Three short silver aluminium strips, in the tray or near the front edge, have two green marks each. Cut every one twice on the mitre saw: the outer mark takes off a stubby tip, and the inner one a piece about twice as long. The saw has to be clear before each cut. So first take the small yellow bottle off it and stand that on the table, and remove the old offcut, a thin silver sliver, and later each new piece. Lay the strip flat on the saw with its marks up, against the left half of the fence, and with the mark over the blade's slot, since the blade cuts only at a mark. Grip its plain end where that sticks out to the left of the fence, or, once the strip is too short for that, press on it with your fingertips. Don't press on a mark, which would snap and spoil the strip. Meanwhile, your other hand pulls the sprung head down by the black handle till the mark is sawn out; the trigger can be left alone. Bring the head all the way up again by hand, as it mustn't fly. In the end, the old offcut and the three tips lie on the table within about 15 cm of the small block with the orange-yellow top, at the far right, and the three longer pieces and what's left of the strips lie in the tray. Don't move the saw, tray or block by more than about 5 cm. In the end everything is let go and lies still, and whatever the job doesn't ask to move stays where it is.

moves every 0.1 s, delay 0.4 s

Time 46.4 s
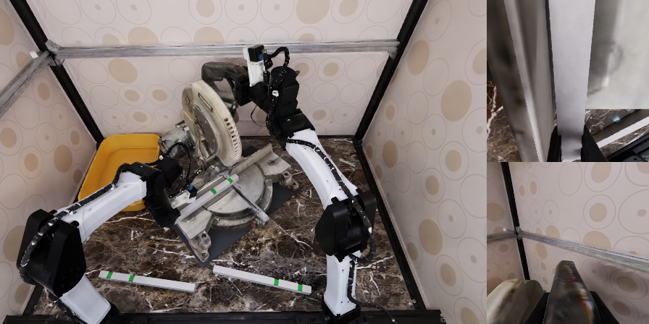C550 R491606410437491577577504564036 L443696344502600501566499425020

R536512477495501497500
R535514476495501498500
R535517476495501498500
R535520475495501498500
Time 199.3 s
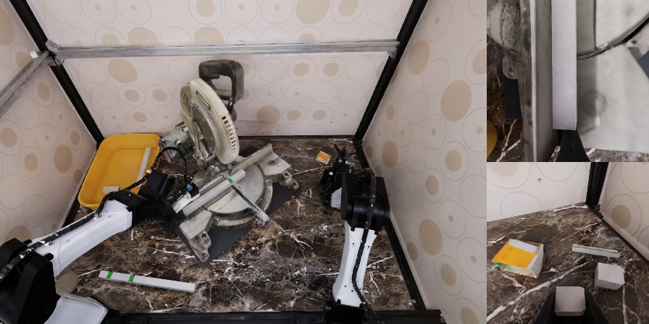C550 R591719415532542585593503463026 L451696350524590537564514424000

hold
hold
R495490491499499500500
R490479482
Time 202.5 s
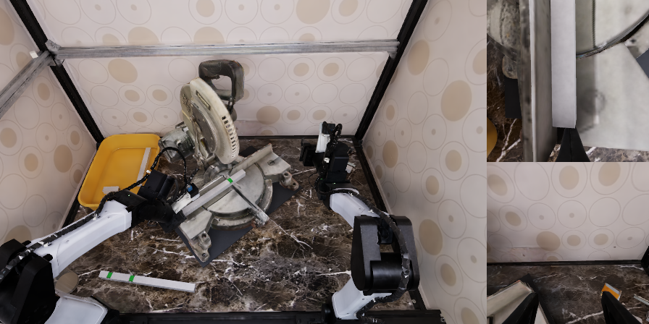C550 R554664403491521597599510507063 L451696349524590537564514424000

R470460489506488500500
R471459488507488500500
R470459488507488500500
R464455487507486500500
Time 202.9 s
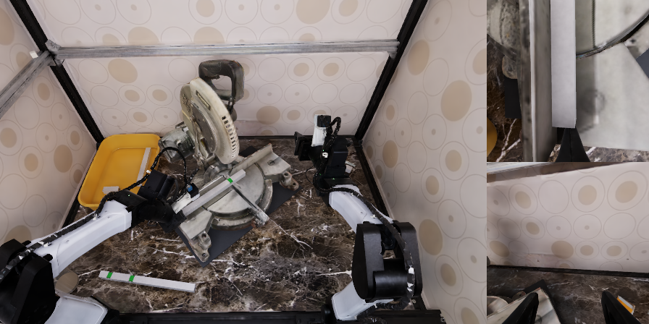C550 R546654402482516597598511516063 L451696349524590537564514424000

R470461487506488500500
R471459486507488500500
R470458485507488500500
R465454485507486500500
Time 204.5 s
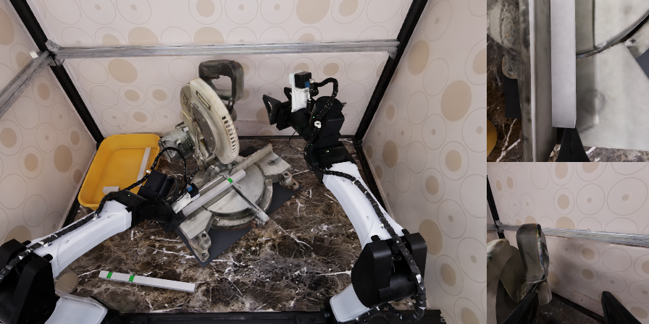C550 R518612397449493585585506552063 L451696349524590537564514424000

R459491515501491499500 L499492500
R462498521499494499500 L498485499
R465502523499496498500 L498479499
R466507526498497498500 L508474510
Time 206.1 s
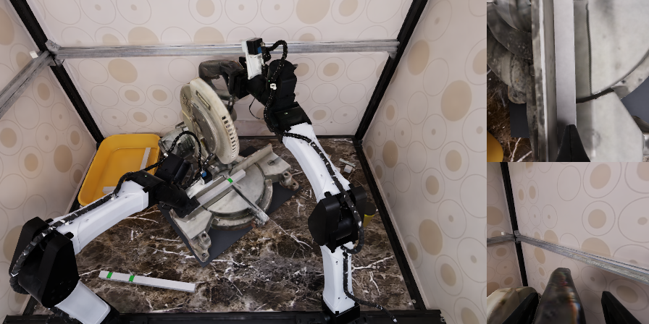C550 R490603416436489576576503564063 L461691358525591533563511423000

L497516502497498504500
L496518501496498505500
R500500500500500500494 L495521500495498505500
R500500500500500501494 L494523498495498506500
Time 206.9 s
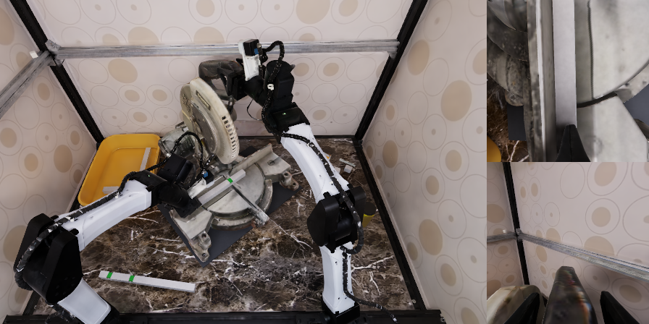C550 R488604415435490576576502565059 L461692358525591533563511423000

R500499500500500500488 L494525497494498506500
R500500500500500501488 L494525497494498506500
R501499501500500500488 L494525497494498506500
R501500501500500500494 L493525497494498506500
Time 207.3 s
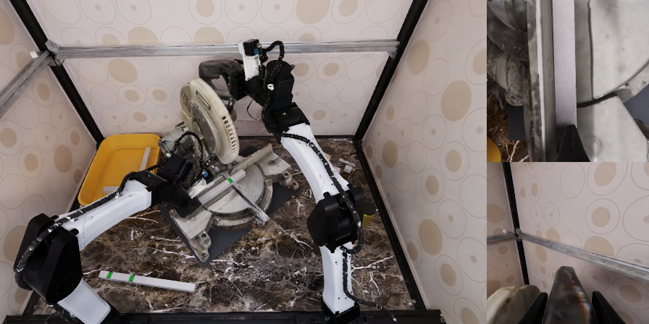C550 R488604415435490576576502565042 L461692358525591533563511423000

R501499501500500500494 L494525497494498506500
R510488496502502501494 L494525497494498506500
R520477491504503502504 L494525497494498506500
R528467486505504502500 L493525498494498506500
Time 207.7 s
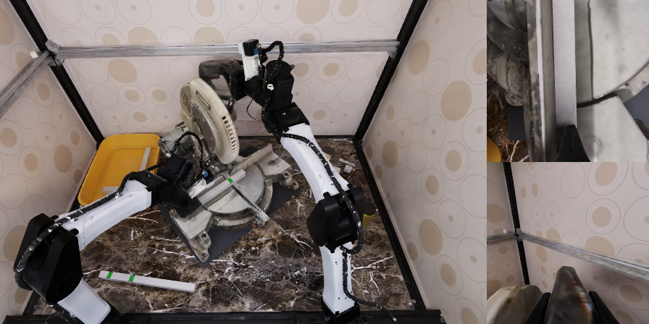C550 R488604415435490576576502565037 L461692358525591533563511423000

R535456480507505503500 L493525498494498506500
R535461479506505502500 L494525497494498506500
R535466478505504502500 L494525497494498506500
R537472476504504501500 L494525497494498506500
R538477475502504501500 L493525497494498506500
R539484474500504500500 L494525497494498506500
R539490474499504499500 L493525497494498507500
R539497474497503498500 L494525497494498506500
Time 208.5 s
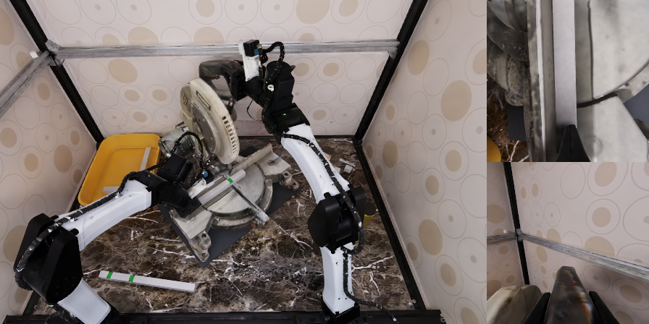C550 R488604414435489576576502565037 L461692358525591533563511423000

R539504475495503498500 L493525497494498506500
R540507474495503498500 L493525497494498506500
R540510474495503497500 L493525497494498506500
R540512473495502497500 L494525497494498507500
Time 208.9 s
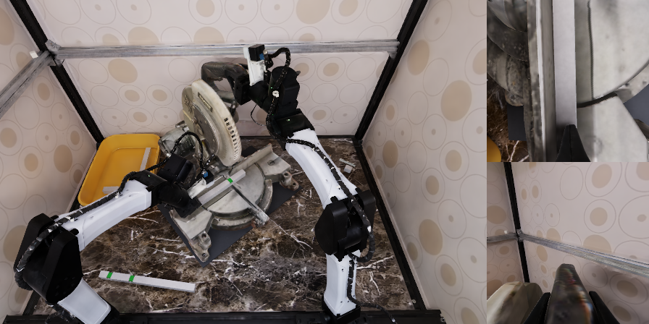C550 R491605411436488576576503564037 L461692358525591533563511423000

R539514472495502497500 L494525497494498507500
R539517471495502497500 L493525498494498506500
R540520470494502496500 L493525498494498506500
R540523469494502496500 L493525497494498506500
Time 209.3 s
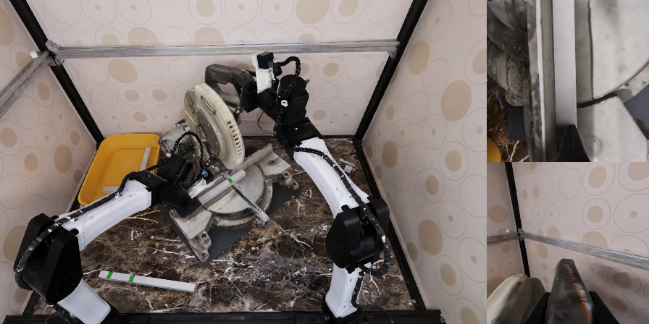C550 R496606405437488577577504564037 L461692358525591533563511423000

R540526469493502497500 L494525497494498506500
R540529468493503497500 L494525497494498506500
R540532467493503497500 L494525497494498506500
R539536467493502498500 L494525497494498506500
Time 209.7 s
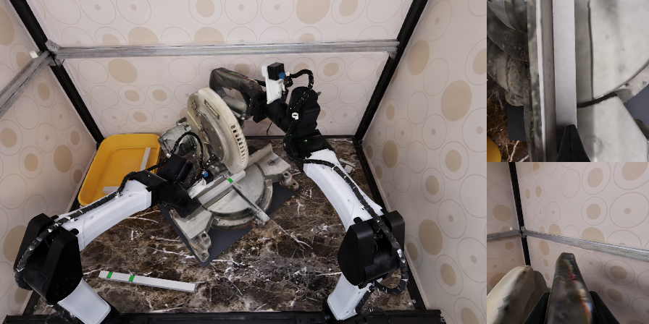C550 R502609398436488576576504564037 L461692358525591533563511423000

R538539466493502498500 L494525497494498506500
R537543467492502498500 L493525497494498507500
R536546467492502498500 L493525497494498506500
R531539475492502498500 L493525497494498506500
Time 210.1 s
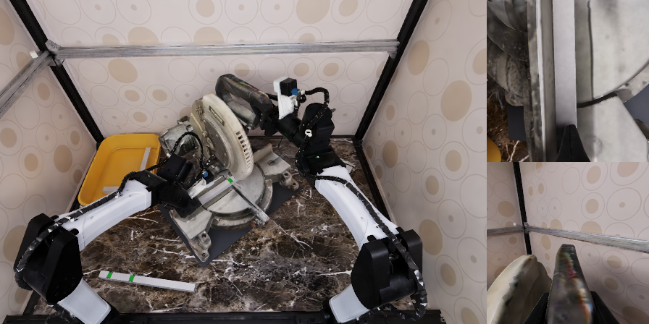C550 R509615389436488576576503565037 L461692358525591533563511423000

R530542476492502499500 L494525497494498506500
R529545476492503499500 L494525497494498506500
R529545476491503499500 L493525497494498506500
R529550476490503499500 L493525497494498506500
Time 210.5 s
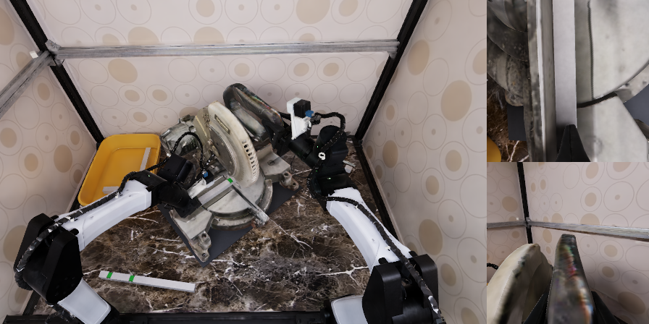C550 R516623380436489576576503565037 L461692358525591533563511423000

R527549478491503500500 L493525497494498507500
R526550478491503501500 L494525497494498507500
R522543483490502501500 L493525497494498506500
R520540486490503501500 L493525497494498506500
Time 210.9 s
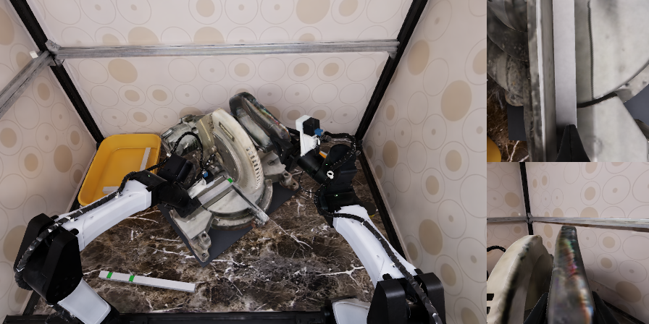C550 R521630374435489576576502565037 L461692358525591533563511423000

R518538488490503501500 L493525497494498506500
R518538488490503501500 L494525497494498506500
R518537489490503501500 L494525497494498506500
R516535491489503501500 L494525497494498506500
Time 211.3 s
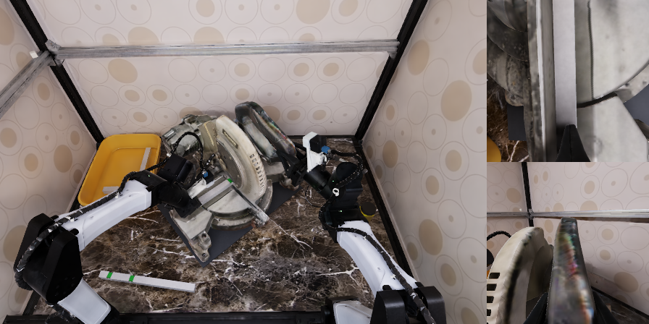C550 R525637368435489576576502565037 L461692358525591533563511423000

R516534491489503501500 L493525497494498507500
R516534491489503501500 L493525497494498507500
R516534491489503501500 L493525497494498506500
R516534491489503502500 L493525497494498506500
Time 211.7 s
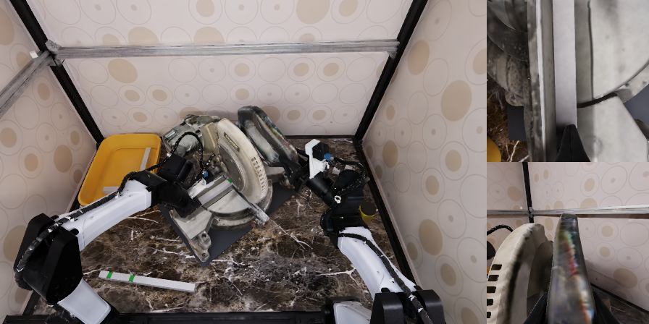C550 R527641366435488575576502565037 L461692358525591533563511423000

R515531493489503502500 L493525497494498507500
R514529494489503502500 L494525497494498506500
R513527495489503501500 L493525497494498506500
R513527495489503501500 L493525497494498506500
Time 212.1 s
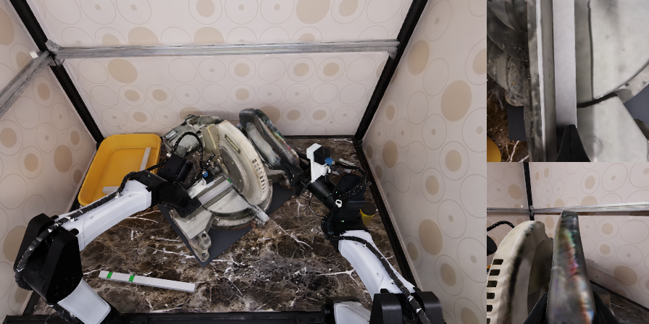C550 R528643365435489575576502566037 L461692358525591533563511423000

R513527495489503502500 L493525497494498507500
R513527495489503502500 L494525497494498507500
R513527495489503501500 L493525497494498506500
R513527495489503502500 L493525497494498506500
R514530493491503502490 L493525497494498507500
R516533491492503503490 L494525497494498506500
R515531491493503503490 L493525497494498506500
R514526492494503503490 L493525497494498507500
R513522493495503503490 L493525497494498507500
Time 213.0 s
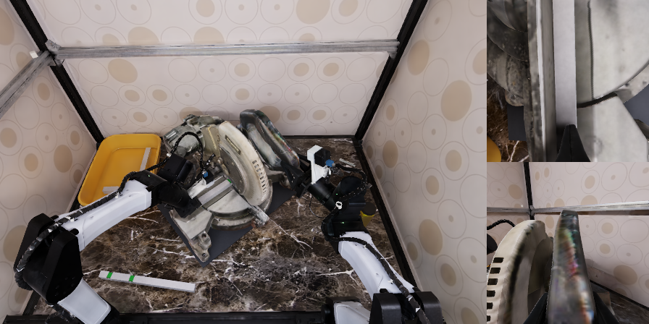C550 R528644365435488575576502566037 L461692358525591533563511423000

R513521493495503503490 L493525497494498506500
R513520492496503503490 L493525497494498506500
R513518492497503503490 L493525497494498506500
R513519492497503504490 L494525497494498506500
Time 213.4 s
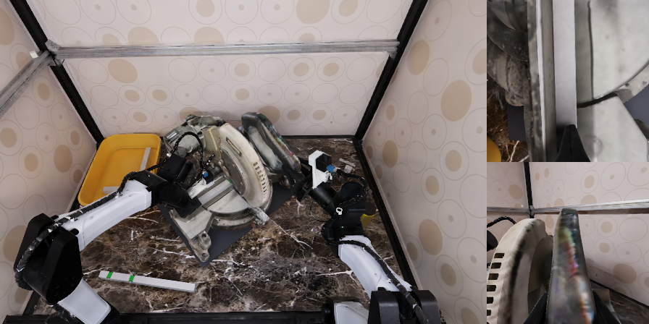C550 R529647363435487575576502565037 L461692358525591533563511423000

R513520492497503504490 L494525497494498507500
R513521492497503504490 L494525497494498506500
R513522491497503504490 L493525497494498506500
R513523491496503503490 L493525497494498506500
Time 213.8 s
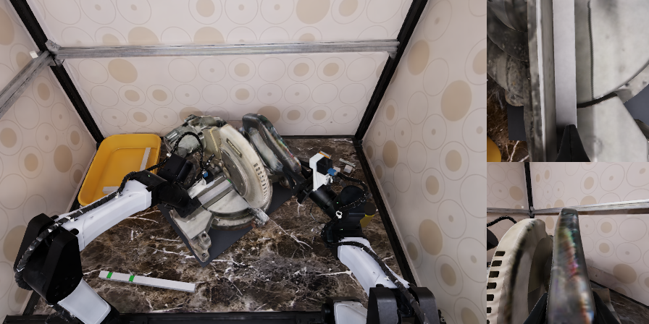C550 R530648363436485575576502565037 L461692358525591533563511423000

R513524491496503503490 L493525497494498507500
R513524491496503503490 L494525497494498506500
R513525490496503503490 L493525497494498506500
R513525490496503503490 L493525497494498507500
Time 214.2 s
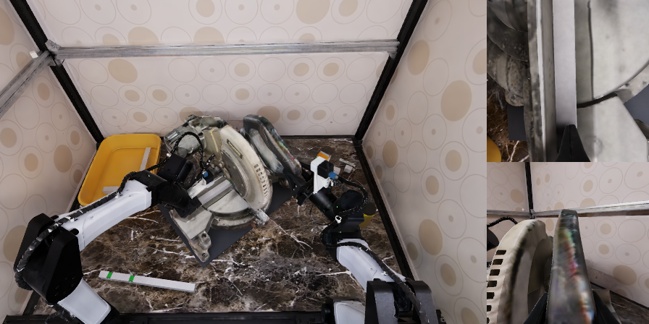C550 R530649362436482575576502565037 L461692358525591533563511423000

R513526490496503503490 L493525497494498506500
R513526490495503503490 L493525497494498506500
R513526490495503503490 L493525497494498506500
R513526490495502503490 L494525497494498507500
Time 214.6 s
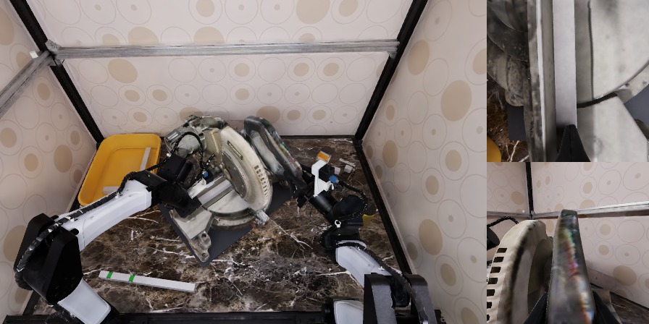C550 R531651361437480575576502565037 L461692358525591533563511423000

R512525490495502503490 L493525496493498507500
R512523491495502503490 L493525496493498507500
R511521492494502502490 L492525495493498507500
R511519493494502502490 L492525494493498507500
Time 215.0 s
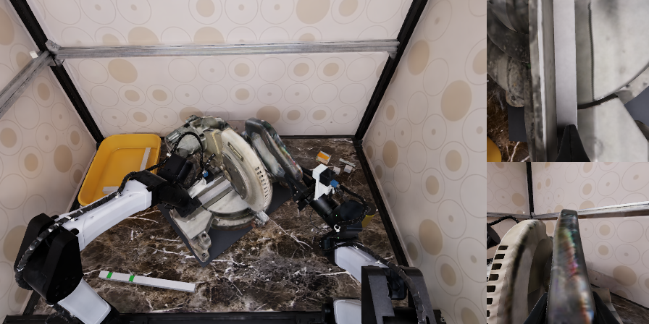C550 R531653360437478574576502565037 L461692359525591534563511423000

R510518493493502502490 L492525494493498507500
R510518493493502502490 L492525494493498507500
R510518493493502502490 L492525494493498507500
R510518493493502502490 L492525494493498507500
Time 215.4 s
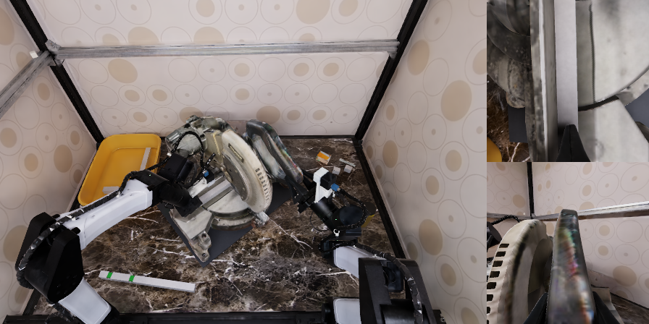C550 R532655360437476574576502565037 L462692359525591534563511423000

R510518493493502502490 L492525494493498507500
R509514494493502501504 L492525494493498507500
R508509496493502500500 L492525494493498507500
R507505497492502500500 L492525494493498507500
R507501498492502499500 L492525494493498507500
R503487504490502497500 L492525494493498507500
R500474509489503494500 L492525494493498507500
R495460516490503495500 L492525494493498507500
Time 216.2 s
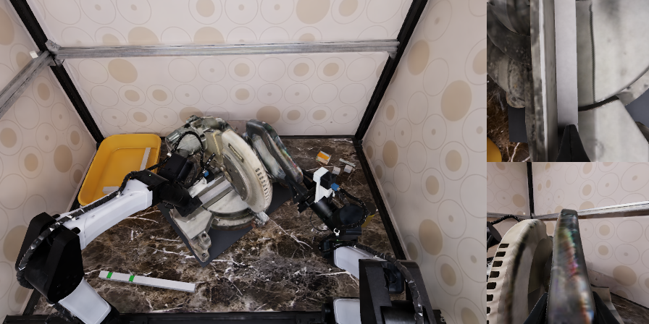C550 R532654360437477574576502565037 L462692359525591534563511423000

R493455520493503497500 L492525494493498507500
R490452523497504499500 L492525494493498507500
R489450525499504500500 L492525494493498507500
R486449529500504500500 L492525494493498507500
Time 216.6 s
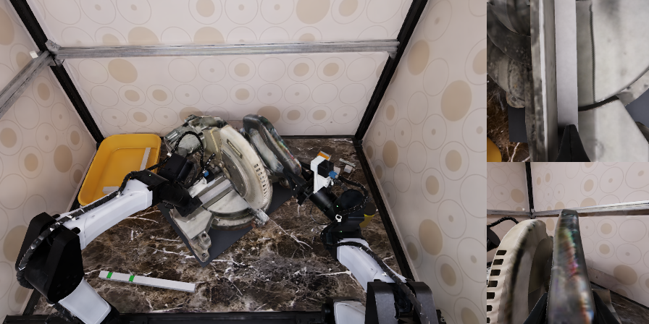C550 R529647363435484575575502566037 L462692359525591534563511424000

R485448530500504500500 L492525494493498507500
R485450532501504500500 L492525494493498507500
R485451532502504500500 L492525494493498507500
R485452533502505501500 L492525494493498507500
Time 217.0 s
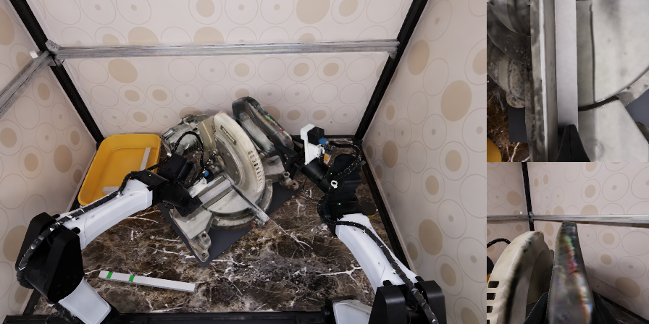C550 R522631373435488575575502566037 L462692359525591534564511424000

R485452534503505501500 L492525494493498507500
R486453535504505501500 L492525494493498507500
R487453534504505501500 L492525494493498507500
R493453527506506501500 L492525494493498507500
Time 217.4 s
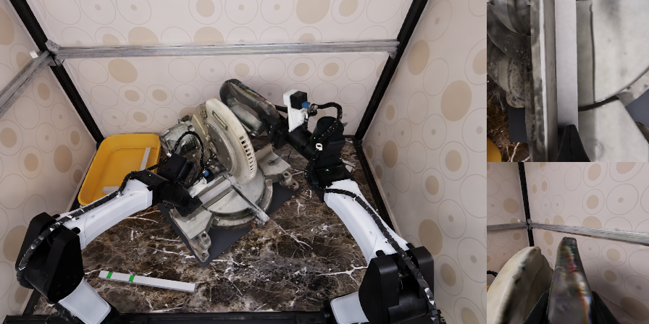C550 R511617386434489575575503566037 L462692359525591534564511424000

R498451521508506501500 L492525494493498507500
R505448511510506502500 L492524494493498507500
R509442505512506503500 L492525494493498507500
R509456501510505502500 L492525494493498507500
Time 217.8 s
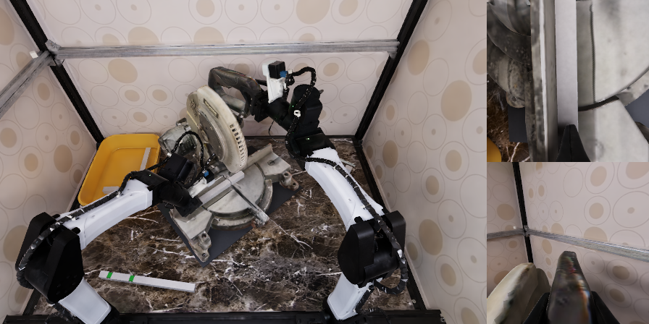C550 R500608400434489574575504567037 L462692359525591534564511424000

R508467498508504501500 L492525494493498507500
R508474495507504501500 L492525494493498507500
R508478495506503500500 L492525494493498507500
R506482495505503500500 L492525494493498507500
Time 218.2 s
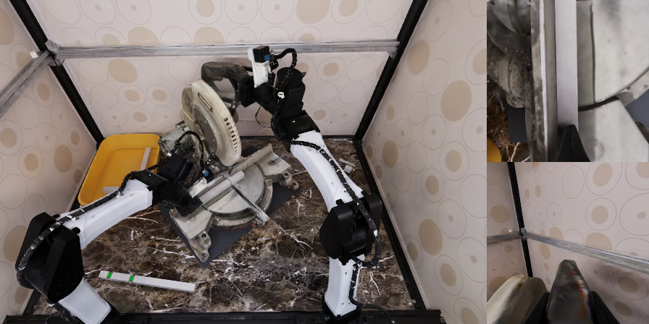C550 R492604409434490575575504566037 L462692359525591534564511424000

R504486496504502499500 L492525494493498507500
R503489496503502499500 L492525494493499507500
R502491496502501498500 L492525494493498507500
R501493497 L492525494493499507500
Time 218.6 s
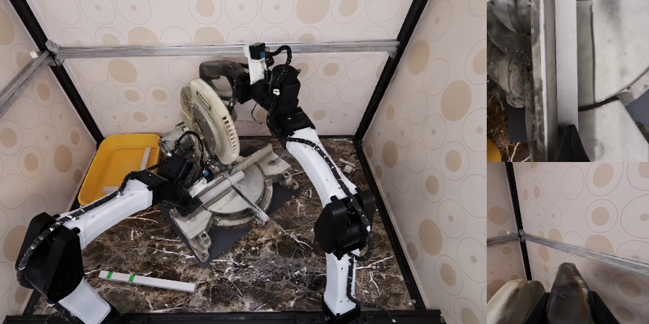C550 R490604412435489575575505566037 L462692359525591534564511424000

R501495499 L492525494493499507500
R501497500502501498500 L492525494493499507500
R499499501501501498500 L492525494493499507500
R499500501 L492524494494499507500
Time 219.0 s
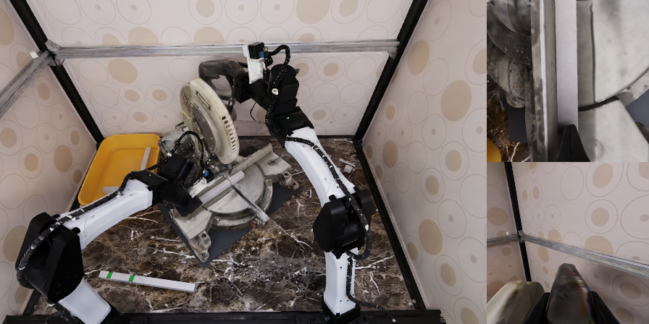C550 R490604412435489575575505566037 L462692359525591534564511424000

R499499501 L492525494493499507500
L492525494493498507500
L492525494493499507500
L492525494493499507500
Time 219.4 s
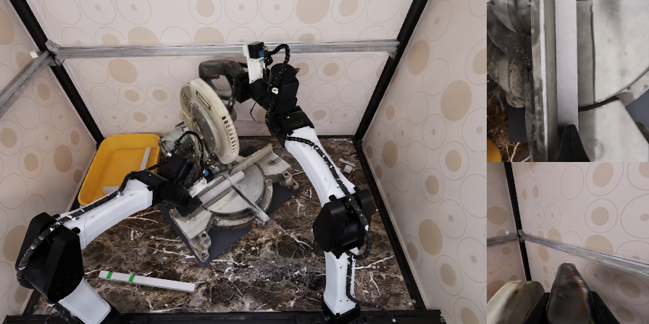C550 R490604412435489575575505566037 L462692359525591534564511424000

L492525494493499507500
L492525494493499507500
L492525494493499507500
L492525494493499507500
